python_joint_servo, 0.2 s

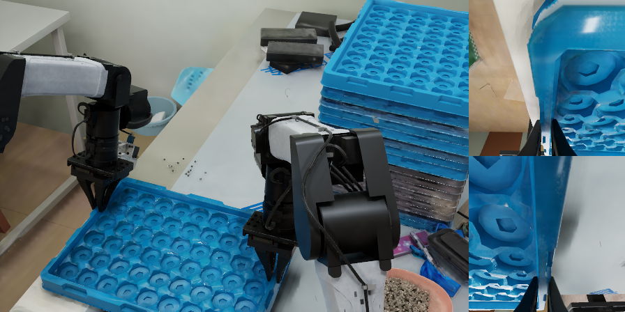R joints 30 127 100 -77 -6 29, 307 -114 47, -26 -3 -96, 0 -100 3, 12. L joints -10 129 102 -80 1 -8, 354 243 42, -30 4 -95, -4 -100 -3, 12. Camera -246 -252 727, 74 28 -61, 35 -94 0
right.servo_j([0.522, 2.215, 1.739, -1.349, -0.099, 0.509])
right.gripper.move(0.012)
left.servo_j([-0.175, 2.256, 1.778, -1.397, 0.019, -0.146])
left.gripper.move(0.012)

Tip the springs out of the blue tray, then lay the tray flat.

right.servo_j([0.501, 2.266, 1.751, -1.322, -0.121, 0.473])
right.gripper.move(0.000)
left.servo_j([-0.165, 2.300, 1.783, -1.411, 0.055, -0.177])
left.gripper.move(0.000)
